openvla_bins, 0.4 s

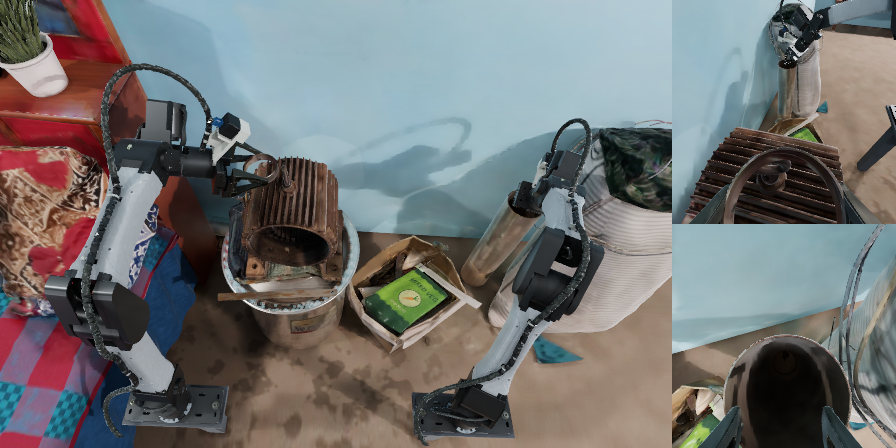R 509 -62 1076, 17 -1 99, 94 29 -16, 53. L -149 -109 796, 91 4 42, 22 81 -54, 66. Camera 1373, 1 -52 -85

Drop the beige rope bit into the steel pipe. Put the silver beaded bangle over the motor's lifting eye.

106 148 102 128 128 129 149 151 130 143 128 128 127 151
